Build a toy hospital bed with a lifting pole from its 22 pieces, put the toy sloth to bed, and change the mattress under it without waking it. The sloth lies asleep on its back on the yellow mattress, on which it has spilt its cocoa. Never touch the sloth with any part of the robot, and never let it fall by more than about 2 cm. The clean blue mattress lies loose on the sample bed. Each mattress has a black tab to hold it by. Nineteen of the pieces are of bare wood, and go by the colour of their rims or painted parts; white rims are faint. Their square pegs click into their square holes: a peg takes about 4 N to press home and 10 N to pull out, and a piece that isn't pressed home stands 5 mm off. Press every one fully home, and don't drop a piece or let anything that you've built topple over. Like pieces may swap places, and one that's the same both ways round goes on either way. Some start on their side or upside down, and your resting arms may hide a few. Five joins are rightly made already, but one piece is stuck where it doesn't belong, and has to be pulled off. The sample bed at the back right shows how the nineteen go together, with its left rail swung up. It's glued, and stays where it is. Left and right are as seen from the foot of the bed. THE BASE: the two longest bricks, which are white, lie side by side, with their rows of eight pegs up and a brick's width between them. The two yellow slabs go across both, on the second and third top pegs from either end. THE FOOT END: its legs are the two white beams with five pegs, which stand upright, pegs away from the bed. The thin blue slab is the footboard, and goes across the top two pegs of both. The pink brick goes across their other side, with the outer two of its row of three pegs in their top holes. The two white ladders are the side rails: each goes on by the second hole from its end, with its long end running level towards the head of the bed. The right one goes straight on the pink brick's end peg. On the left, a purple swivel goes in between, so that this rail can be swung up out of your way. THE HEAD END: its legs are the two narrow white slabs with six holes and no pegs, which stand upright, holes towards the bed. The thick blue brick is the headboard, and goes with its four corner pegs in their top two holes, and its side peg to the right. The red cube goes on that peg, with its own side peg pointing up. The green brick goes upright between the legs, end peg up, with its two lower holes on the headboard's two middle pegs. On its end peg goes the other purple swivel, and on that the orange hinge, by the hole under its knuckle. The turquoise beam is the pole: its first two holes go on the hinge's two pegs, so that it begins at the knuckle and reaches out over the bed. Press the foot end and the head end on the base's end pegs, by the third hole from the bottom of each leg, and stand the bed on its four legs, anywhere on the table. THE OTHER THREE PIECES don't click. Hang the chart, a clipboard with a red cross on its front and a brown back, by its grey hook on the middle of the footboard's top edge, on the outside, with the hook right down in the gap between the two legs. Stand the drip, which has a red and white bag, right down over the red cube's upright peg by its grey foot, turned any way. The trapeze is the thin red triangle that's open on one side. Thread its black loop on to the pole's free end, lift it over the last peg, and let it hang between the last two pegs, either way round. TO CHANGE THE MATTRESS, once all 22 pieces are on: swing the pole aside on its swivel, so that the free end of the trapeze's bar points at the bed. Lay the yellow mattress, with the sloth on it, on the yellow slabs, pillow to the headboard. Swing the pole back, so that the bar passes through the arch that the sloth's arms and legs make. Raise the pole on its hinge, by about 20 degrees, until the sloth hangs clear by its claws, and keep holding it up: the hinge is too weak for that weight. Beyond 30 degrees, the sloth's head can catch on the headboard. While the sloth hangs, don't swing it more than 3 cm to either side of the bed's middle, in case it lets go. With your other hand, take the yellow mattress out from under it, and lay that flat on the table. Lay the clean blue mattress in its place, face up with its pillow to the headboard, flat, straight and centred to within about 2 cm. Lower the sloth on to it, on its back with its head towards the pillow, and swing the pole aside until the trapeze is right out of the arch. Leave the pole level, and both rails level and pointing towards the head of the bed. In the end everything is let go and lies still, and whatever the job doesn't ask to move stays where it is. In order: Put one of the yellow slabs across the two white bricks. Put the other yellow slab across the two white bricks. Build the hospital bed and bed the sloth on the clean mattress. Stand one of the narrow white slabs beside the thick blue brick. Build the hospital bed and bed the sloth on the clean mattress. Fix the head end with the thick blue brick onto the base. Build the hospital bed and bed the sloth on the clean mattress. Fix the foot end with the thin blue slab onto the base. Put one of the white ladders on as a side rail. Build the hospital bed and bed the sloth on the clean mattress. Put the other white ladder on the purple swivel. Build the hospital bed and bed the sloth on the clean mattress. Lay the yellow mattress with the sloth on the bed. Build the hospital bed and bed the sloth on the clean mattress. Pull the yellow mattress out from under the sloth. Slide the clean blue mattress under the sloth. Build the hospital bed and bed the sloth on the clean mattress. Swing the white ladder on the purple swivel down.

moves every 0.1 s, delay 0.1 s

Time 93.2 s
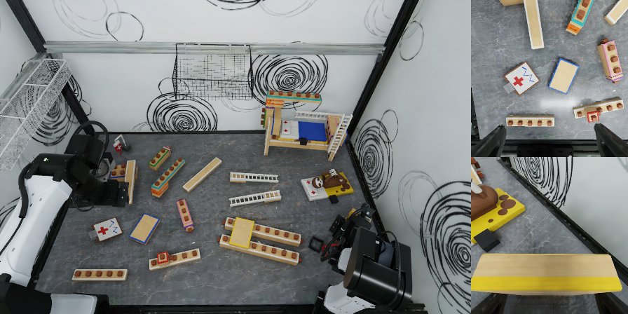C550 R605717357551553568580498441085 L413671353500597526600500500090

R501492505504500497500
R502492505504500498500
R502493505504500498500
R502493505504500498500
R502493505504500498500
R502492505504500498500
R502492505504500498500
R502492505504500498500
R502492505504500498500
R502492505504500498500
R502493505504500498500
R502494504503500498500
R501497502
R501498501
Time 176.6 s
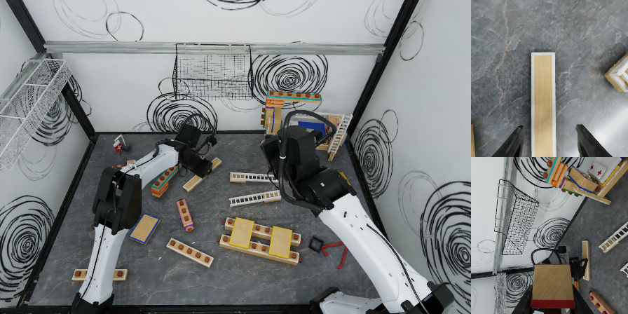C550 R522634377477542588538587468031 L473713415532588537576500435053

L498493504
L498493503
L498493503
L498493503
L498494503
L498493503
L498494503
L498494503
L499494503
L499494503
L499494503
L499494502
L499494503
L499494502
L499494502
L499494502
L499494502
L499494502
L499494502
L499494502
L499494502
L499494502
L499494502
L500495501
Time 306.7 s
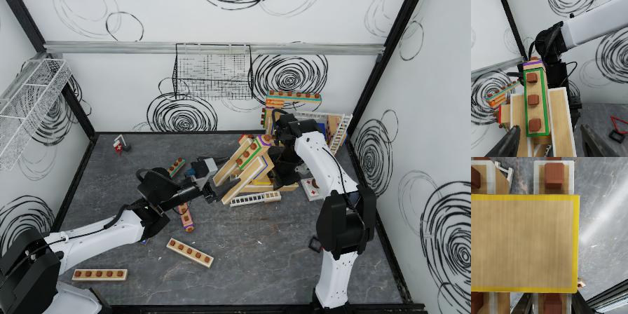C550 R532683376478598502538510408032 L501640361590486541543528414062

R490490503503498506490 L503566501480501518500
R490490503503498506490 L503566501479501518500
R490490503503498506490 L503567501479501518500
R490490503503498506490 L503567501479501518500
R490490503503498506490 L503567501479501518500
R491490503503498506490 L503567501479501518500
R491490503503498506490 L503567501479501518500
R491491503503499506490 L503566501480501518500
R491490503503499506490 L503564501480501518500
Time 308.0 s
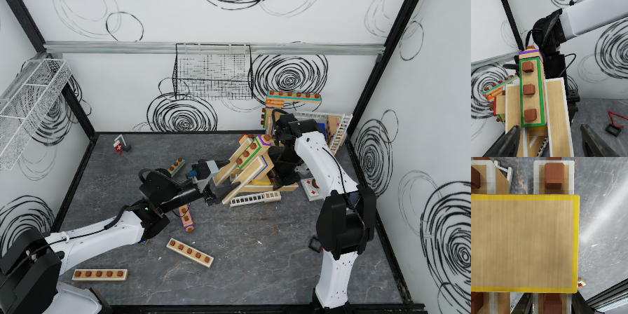C550 R531683376477597502538510408032 L501644361591491541542527413062

R492491503503499505490 L502548501485501513500
R492491503503499505490 L502548501485500513500
R492491503503499505490 L502548500485501513500
R492491503503498505490 L502548501485501513500
R492491503503498505490 L502547501485501513500
R493491503503499505490 L502547501485501513500
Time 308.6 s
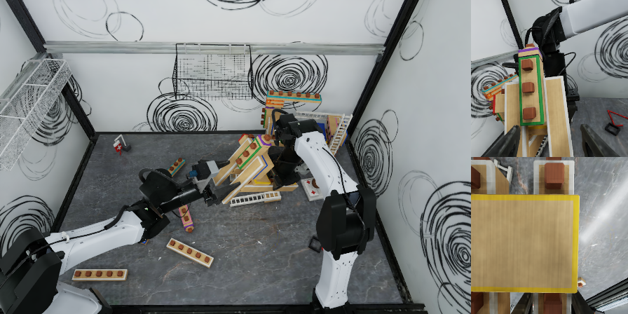C550 R531683376477597502538510408032 L501645361591491541542526413062

R494491504503499504490 L502547501485501513500
R494491504503499504490 L502547501485500513500
R494491504503499504490 L503547500485501513500
R494491503503499504490 L502547501485501513500
R494492503503499504490 L502547501485501513500
R499488501506493503490 L499546498484501514500
R503485500509487501490 L495546495483501515500
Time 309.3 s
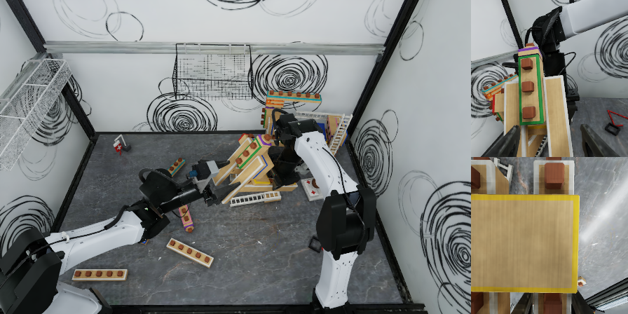C550 R531683376476597502538511408032 L501645361591491541542526413062

R510480495513481499490 L489542492483501515500
R517475491516477498490 L483537488483501515500
R526468484519473495490 L477538491481499516500
R531465481521471493490 L473545497478496518500
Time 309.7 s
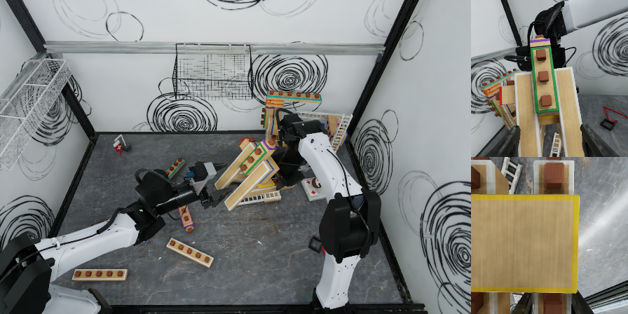C550 R534680375477597505551516416032 L498644359591494541542525413062

R530469479520471491490 L472565510472492522500
R528474477518472490490 L472583519466489526500
R523481480515476490490 L469597524461485529522
R520485482513480491490 L464600525459483529522
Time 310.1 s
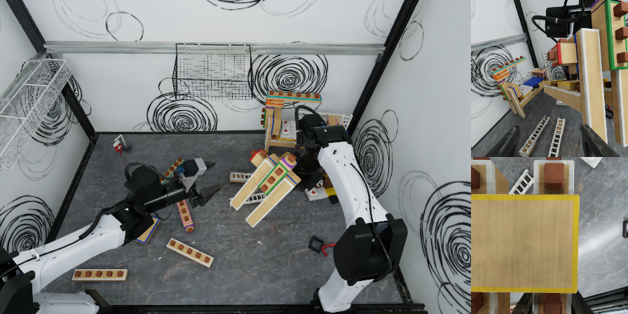C550 R543671368481597517571526434032 L490648362587506549547520414067

R517488486510485493490 L457600522458481530512
R514490489509488494490 L450602518456480530500
R508493494507493496490 L443600508454479531500
R504496496504496498490 L439598500453479530500
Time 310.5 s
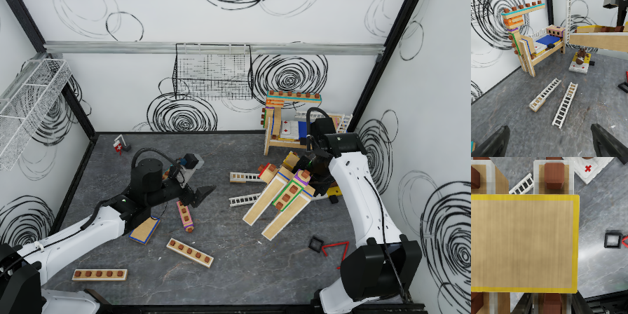C550 R548668363484596522581526447032 L479666372573535559560509420083

R501497499503498499490 L434593488453479530500
R501497500503499499490 L430590479452479530500
R501497500 L427584468452480530500
R501497500 L425578460451480529500
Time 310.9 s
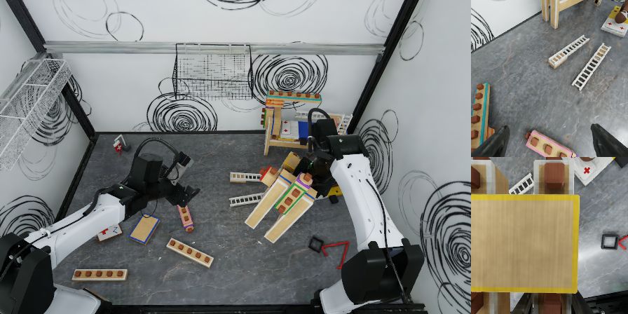C550 R549668363484596523582525449032 L463684378550565557575502433083

R501497500 L424569450451481528500
R501497500 L425562442451482527500
R501497501 L429552438452483525500
R501497500 L434544435453485523500
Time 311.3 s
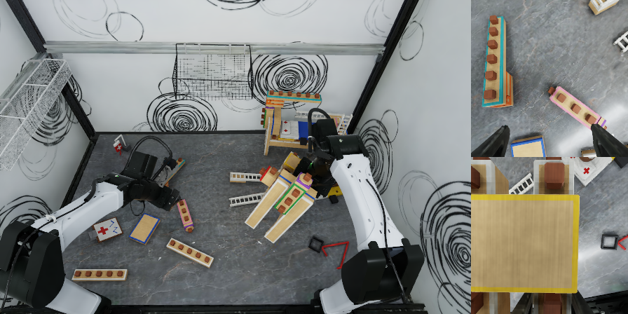C550 R549668363485596523582525449032 L444697375525587542586501449083

R501497501 L443536437457487520500
R501497501 L450531438460489517500
R501497501 L463531443466492513500
R500497501 L473531448471494510500
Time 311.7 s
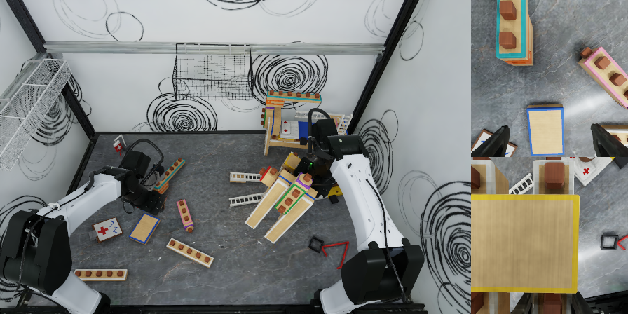C550 R549668363485596523582525449032 L430705369508597524591502460083

R500497501 L482525452475496507500
R500497501 L486521453476497506500
R501498501 L486518454477497505500
R501498501 L487518455477497505500
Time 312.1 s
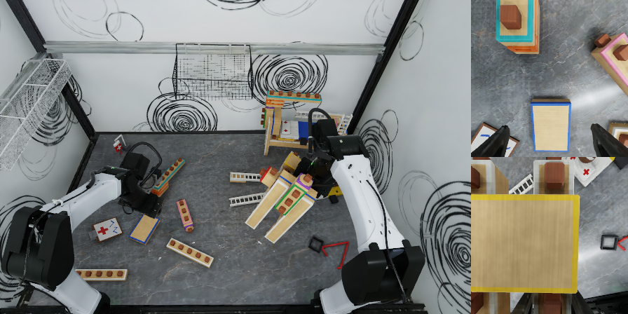C550 R549668363485596524582525449032 L428707368505598520592503462083

L487517455477498505500
L487517455477498505500
L487517455478498505500
L487516455478498505500
L487516455478498505500
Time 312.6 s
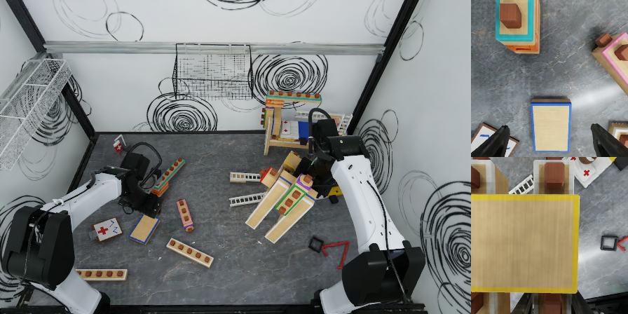C550 R549667363485596524582526450032 L428708368505598520592503462083

L487516454478498505500
L487516454478498505500
L487516454478498505500
L487516455478498505500
L487515455478498505500
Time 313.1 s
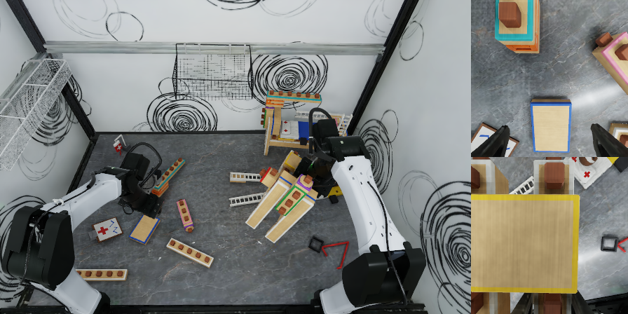C550 R549667363485596525583526450032 L428708368505598520592503462083

L488514456478498505500
L489513458479498505500
L489513458479498505500
L489513459479498504500
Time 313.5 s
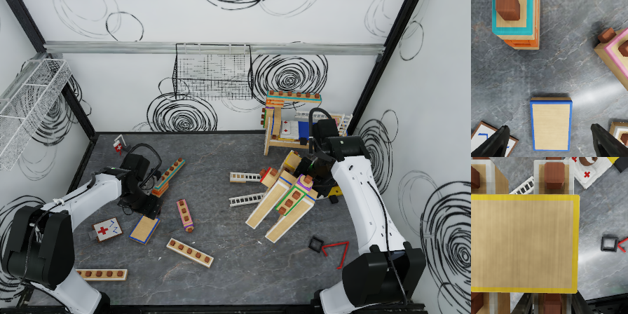C550 R549667363485596525583526450032 L428709367504598518593503462083

L489512459480498504500
L489512459480499504500
L490512459480499504500
L490512459480499504500
L490512459480499504500
L490512459480499504500
L490512459480499504500
L490511460481499504500
L492509464482499504500
L493505469485499503500
L494503473487499503500
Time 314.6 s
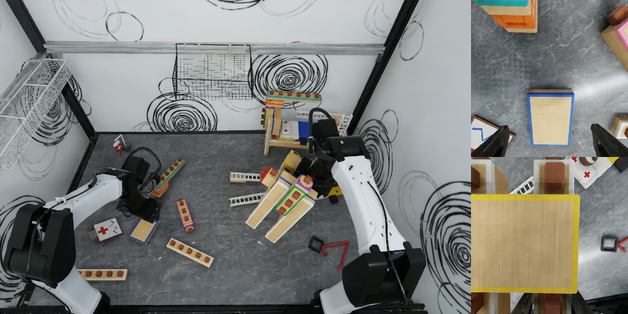C550 R549667363485596525583526450032 L426711364503599512593502463083

L495501475489500502500
L495501476489500502500
L495501476489500502500
L495501476489500502500
L495501476489500502500
L495501476489500502500
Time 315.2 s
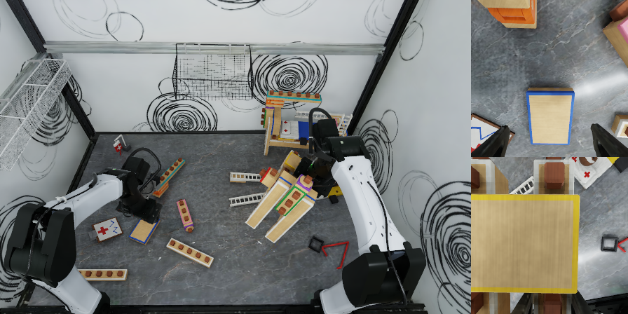C550 R549667363485596525583526450032 L426711363502599511593502463083

L495501478490500502500
L496500481491500502500
L497500485493500502500
L498500488494500502500
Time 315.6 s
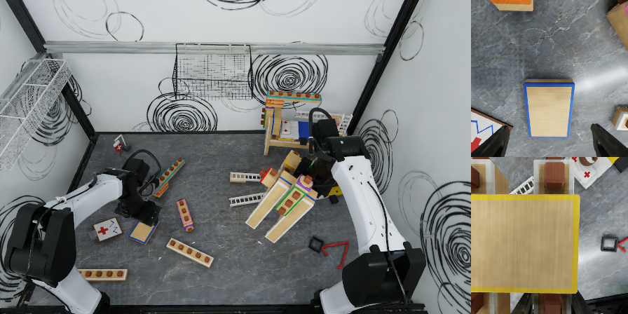C550 R549667363485596525583526450032 L425711360501600506593501463083

L498499489495500501500
L498499490495500501500
L499499490496500501500
L499499490496500501500
L498499491496500501500
L499499491496500501500
L499499491496500501500
L499499491496500501500
L499499491496500501500
L499499491496500501500
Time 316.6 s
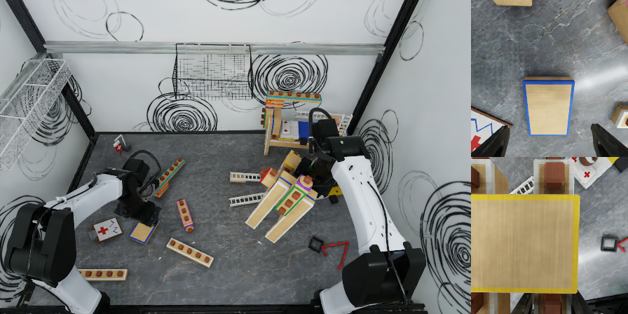C550 R549667363485596525583526450032 L425711359501600505593501463083

L499499492496500501500
L499499494
L500499497
hold
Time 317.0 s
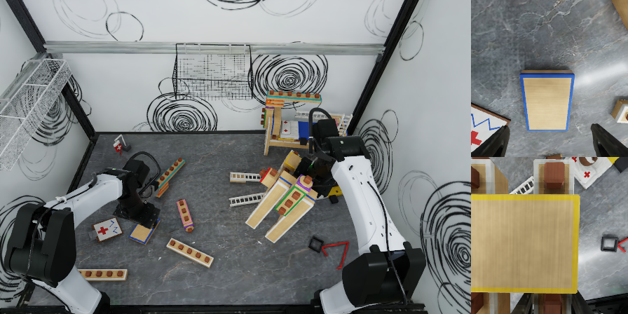C550 R549667363485596525583526450032 L425712357501600502593500463083

hold
L500506501
L500514502501500500500
L500518502
L499519500
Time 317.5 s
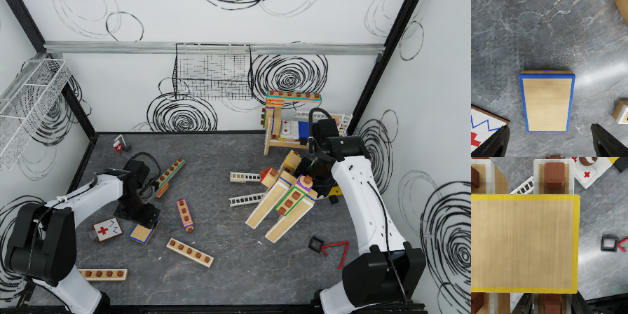C550 R549667363485596525583526450032 L425713357501600501593500463083

L500518501
L500517503
L500516503501500500500
L500513502
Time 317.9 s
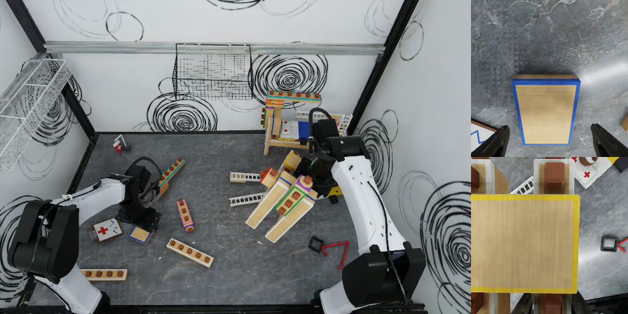C550 R549667363485596525583526450032 L425718357500600501593500463083

L499511501
L499511500500500500500
L499511499
L499511499
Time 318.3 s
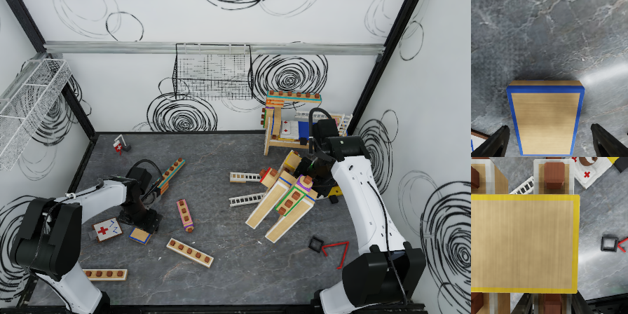C550 R549667363485596525583526450032 L425721357500600501593500463083

L499511498499500500500
L499508499
L499506499
L499504499
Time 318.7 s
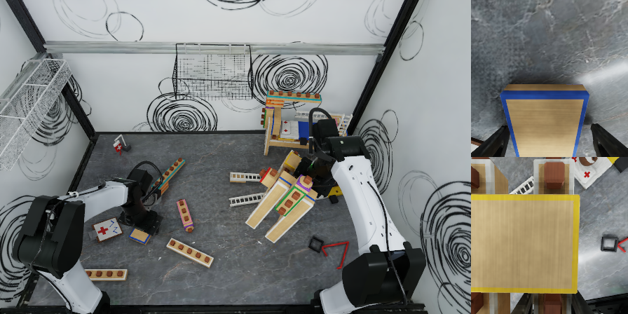C550 R549667363485596525583526450032 L425723356500600500593500463083

L499504499
L499504499
L499504498
L499504498
L499504498
L499504499
L499503499
L499503499
L499503499
L499503499
L499503499
L499502499
L499502499
L499502499
L499502499
L499502499
L499502499
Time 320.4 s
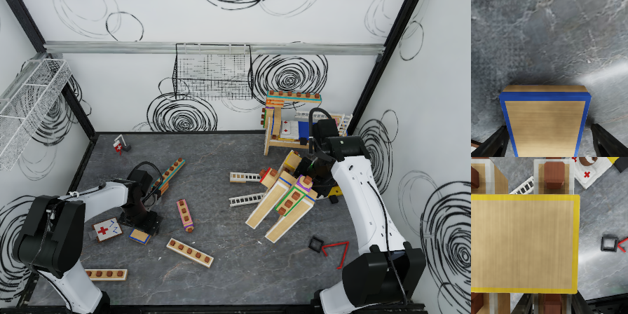C550 R549667363485596525583526450032 L425723356500600500593500464083

hold
hold
hold
L500500500500500500460
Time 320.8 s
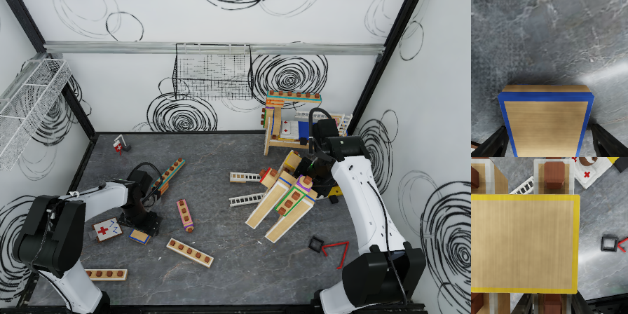C550 R549667363485596525583526450032 L424724356500600500593500464083

L500500500500500500460
L500500500500500500460
L500500500500500500460
L500500500500500500460
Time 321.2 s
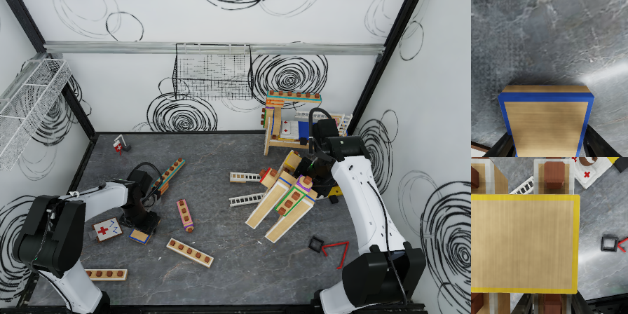C550 R549667363485596525583526450032 L424724356500600500593500464064

L500500500500500500460
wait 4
L499495497498500501490
L499489494497500501490
L499480493496500501490
L499472494497500501490
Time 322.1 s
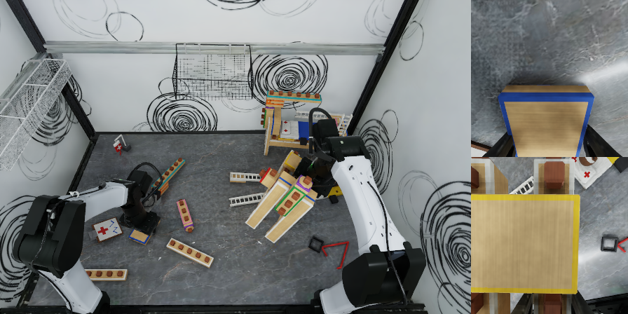C550 R549667363485596525583526450032 L424723355500600499593499464064

L495464497
L491459500502500500490
L477461496504497499490
L466466493505496499490
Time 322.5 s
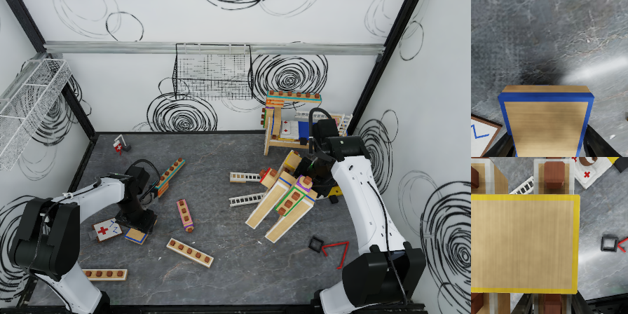C550 R549667363485596525583526450032 L422717354500600496594499465064

L456473483504494500490
L452480474502494500490
L450486463500492500490
L448487458501491501490
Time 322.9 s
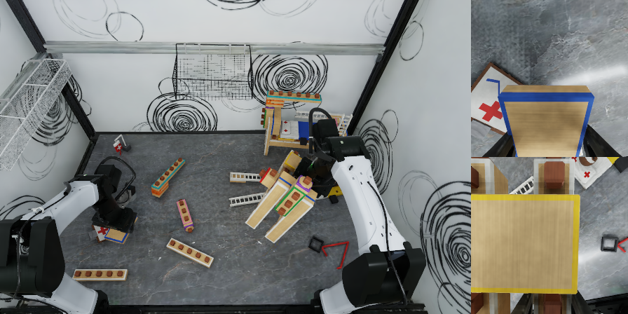C550 R549667363485596525583526450032 L407710350500600500597499476064

L453490455502490501490
L458492453502490501490
L468497458502491501490
L475502462502492502490
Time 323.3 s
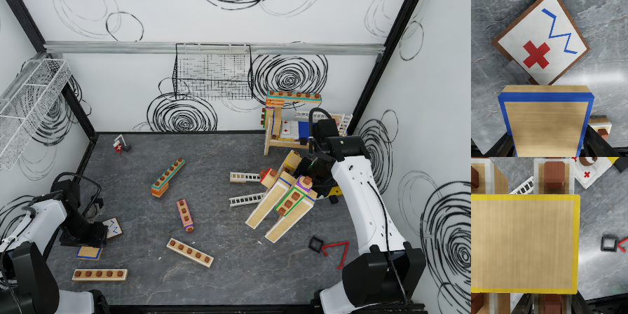C550 R549667363485596525583526450032 L391709335500600501600500494064

L488509475501496501490
L495513487
L498509499503502502490
L498503504503502502490
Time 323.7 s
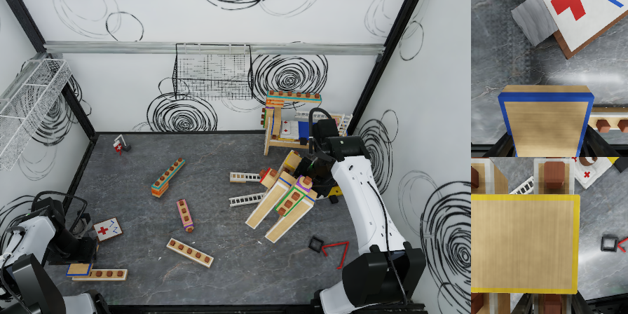C550 R549667363485596525583526450032 L387713325501600498600499502064

L497497506504501502490
L497496505503501502490
L498496504502501501490
L498496503
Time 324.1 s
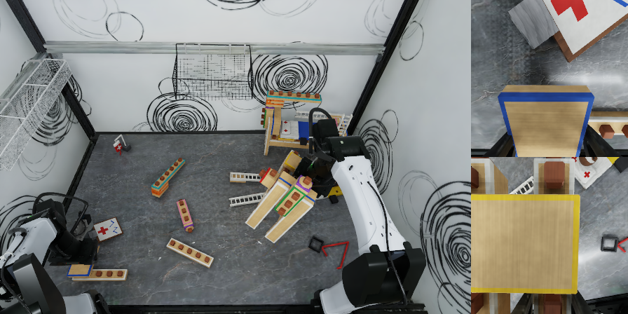C550 R549667363485596525583526450032 L386714326500600500600500501064

L498496503
L498496503
L499496503
L499496503
L499496503
L499496503
L499496503
L499496503
L499496503
L499496503
L499496503
L499496503
L499497502
L500498501
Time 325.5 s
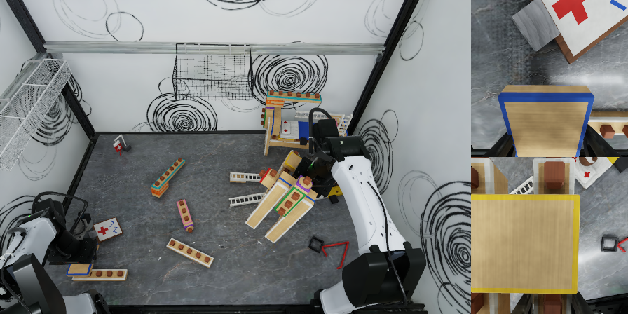C550 R549667363485596525583526450032 L386714326500600501600500500064

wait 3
L501502497
L501503495499499498490
L501505496
L501506496499499499490
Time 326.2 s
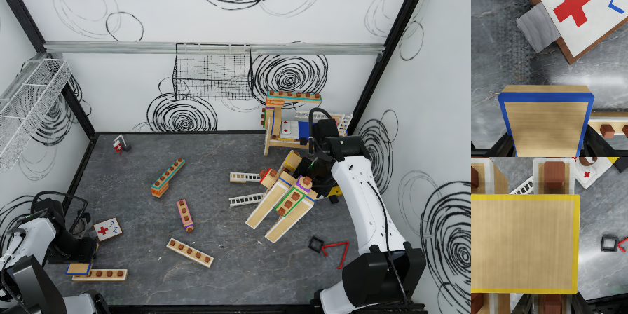C550 R549667363485596525583526450032 L386713327499600502600501500064

L502508497
L502510497
L502512497
L503513495
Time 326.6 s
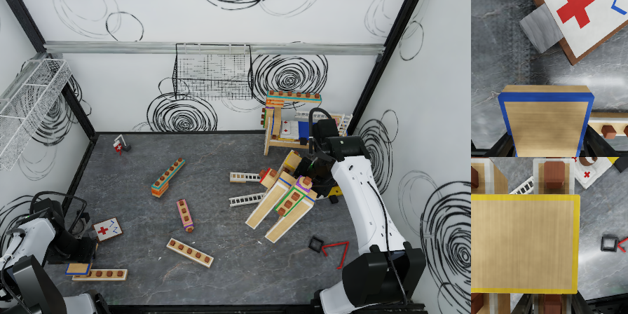C550 R549667363485596525583526450032 L385713327499600502600501501064

L504512495
L504511494498500498490
L503510495498500498490
L503510495498500498490
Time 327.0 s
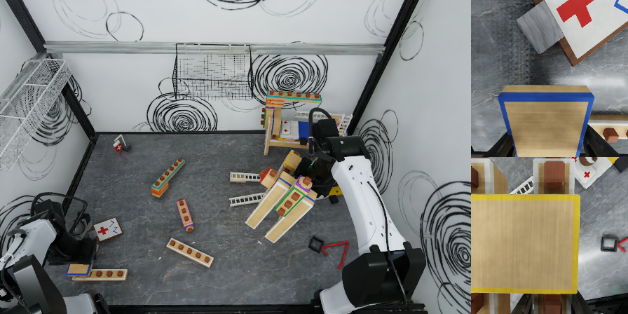C550 R549667363485596525583526450032 L385714327499600502600501501064

L503510495498499498490
L504510494497499498490
L504510494497499498490
L504510494497499498490
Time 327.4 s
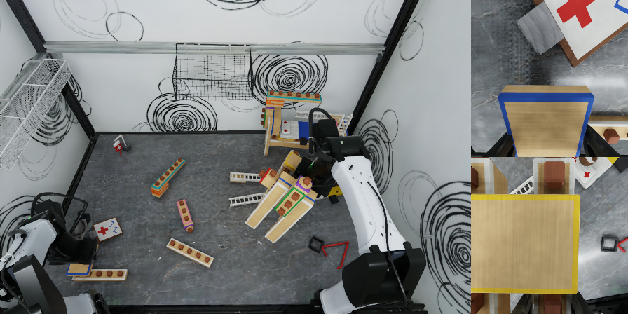C550 R549667363485596525583526450032 L385715327498600503600502500064

L504510494497499498490
L504510494497499498490
L504509494497499498490
L503508495498500498490
L501504498
L501502499
